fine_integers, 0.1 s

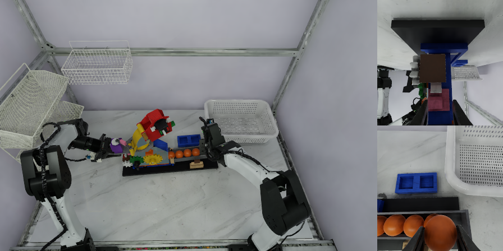R 415 -149 134, 68 6 -73, 8 -100 -1, 39. L 387 251 118, 8 -80 -59, 100 9 2, 29. Camera -120 -41 891, 65 -2 -76, -2 -100 1
41548,-14861,13376,-28878,-1135,-11364,3875,38710,25133,11810,15707,17090,-7795,2915

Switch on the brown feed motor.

41543,-14865,13376,-28866,-1137,-11377,3564,38313,24482,11094,15277,16649,-8437,2821
